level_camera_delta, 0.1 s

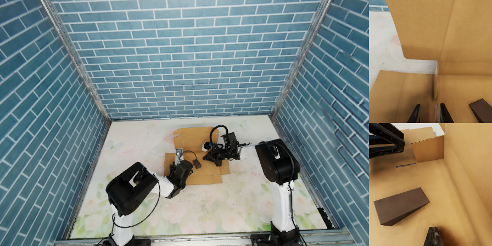R 89 841 527, -81 57 15, 18 0 98, 0. L -46 811 497, 0 44 90, 100 -8 4, 23. Camera 857, -2 72 69, 100 3 0

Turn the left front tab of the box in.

R502503500498501497500 L502500470481509478501
